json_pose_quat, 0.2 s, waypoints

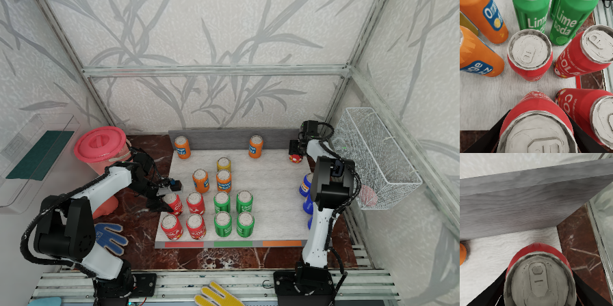R 545 -390 90, 58 -9 -81, -16 -99 0, 66. L 267 172 109, -3 -56 -83, -100 -1 4, 66. Camera -130 -57 877, 64 0 -77, -1 -100 -1
{"right": {"position": [0.545, -0.390, 0.090], "rotation": [0.024, 0.947, -0.076, 0.310], "gripper": 0.066}, "left": {"position": [0.267, 0.172, 0.109], "rotation": [0.219, 0.686, -0.667, 0.191], "gripper": 0.066}}

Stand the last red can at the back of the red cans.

{"right": {"position": [0.555, -0.390, 0.107], "rotation": [0.026, 0.938, -0.072, 0.339], "gripper": 0.050}, "left": {"position": [0.274, 0.171, 0.081], "rotation": [0.209, 0.679, -0.674, 0.202], "gripper": 0.050}}
